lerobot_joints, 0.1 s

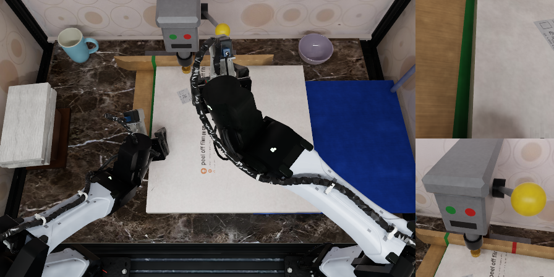R joints 51 90 95 -25 34 14, 371 -18 401, 93 22 -29, 22 -98 -4, 63. L joints -32 81 33 14 -18 -31, 353 146 125, 84 -15 -53, 1 -96 28, 61. Camera -6 -15 942, 39 1 -92, 0 -100 -1
{"right_j1.pos": 50.9, "right_j2.pos": 90.1, "right_j3.pos": 94.6, "right_j4.pos": -25.5, "right_j5.pos": 34.2, "right_j6.pos": 14.4, "right_grip.pos": 68, "left_j1.pos": -31.5, "left_j2.pos": 81.4, "left_j3.pos": 33.5, "left_j4.pos": 13.7, "left_j5.pos": -18.4, "left_j6.pos": -31.3, "left_grip.pos": 66}

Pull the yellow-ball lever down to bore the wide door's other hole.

{"right_j1.pos": 48.2, "right_j2.pos": 91.6, "right_j3.pos": 96.0, "right_j4.pos": -24.8, "right_j5.pos": 40.6, "right_j6.pos": 12.7, "right_grip.pos": 67, "left_j1.pos": -31.5, "left_j2.pos": 81.4, "left_j3.pos": 33.5, "left_j4.pos": 13.7, "left_j5.pos": -18.4, "left_j6.pos": -31.3, "left_grip.pos": 65}
